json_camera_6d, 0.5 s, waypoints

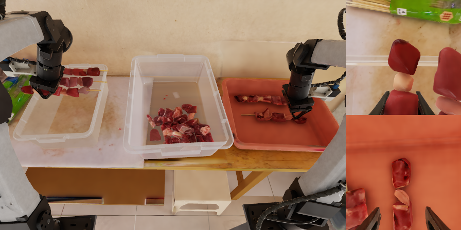R 436 -18 663, 32 61 72, -8 78 -62, 60. L -414 -76 603, -51 55 67, -6 -79 60, 34. Camera 570, 2 -61 -79
{"right": {"position": [0.436, -0.018, 0.663], "rotation": [0.944, -0.139, -0.300, -0.083, 0.778, -0.623], "gripper": 0.060}, "left": {"position": [-0.414, -0.076, 0.603], "rotation": [-0.860, -0.264, -0.436, -0.062, -0.795, 0.604], "gripper": 0.034}}

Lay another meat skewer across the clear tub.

{"right": {"position": [0.448, 0.010, 0.702], "rotation": [0.946, -0.142, -0.292, -0.072, 0.785, -0.615], "gripper": 0.060}, "left": {"position": [-0.412, -0.071, 0.612], "rotation": [-0.861, -0.264, -0.435, -0.044, -0.813, 0.580], "gripper": 0.000}}
